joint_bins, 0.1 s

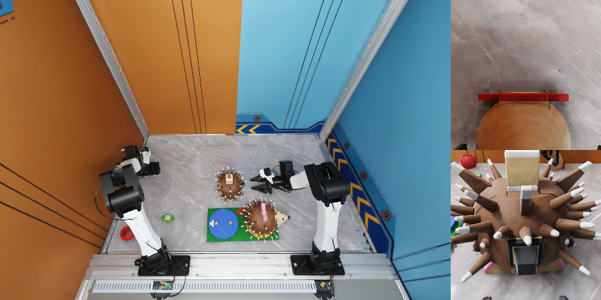R joints 9 123 53 23 -76 -47, 350 -79 55, 0 98 -17, 100 0 1, 44. L joints 24 118 77 -22 10 16, 449 471 32, 48 2 -87, 9 -100 2, 88. Camera -124 56 884, 65 0 -76, 0 -100 -1

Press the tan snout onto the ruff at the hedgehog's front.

128 128 128 128 128 128 117 128 130 128 130 128 127 233
